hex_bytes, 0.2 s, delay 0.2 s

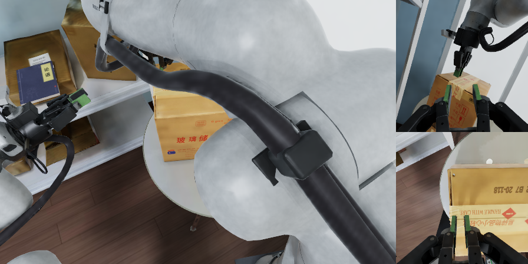R -109 522 548, 2 100 0, 99 -2 14, 17. L -288 496 429, 79 -18 58, 49 -38 -78, 40. Camera 838, 1 84 55, 100 -1 0

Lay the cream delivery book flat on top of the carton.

6AC84E80B7F6806803D247E077A79C89987F7448F2
